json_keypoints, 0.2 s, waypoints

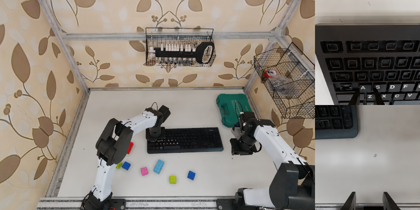R 219 -326 103, -1 0 -100, -1 -100 0, 35. L 328 70 32, 3 -2 -100, 3 -100 2, 18. Camera -123 52 905, 63 1 -78, 0 -100 -1
{"right": {"points": [220.3, -326.5, 223.3, 219.1, -298.8, 103.4, 218.7, -353.9, 103.3]}, "left": {"points": [324.9, 73.0, 152.1, 328.9, 51.6, 32.5, 327.7, 89.3, 31.7]}}

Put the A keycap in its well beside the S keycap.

{"right": {"points": [220.2, -326.5, 223.6, 219.0, -298.6, 103.6, 218.6, -354.2, 103.6]}, "left": {"points": [322.1, 71.7, 163.0, 328.3, 52.9, 43.2, 327.3, 89.4, 43.0]}}
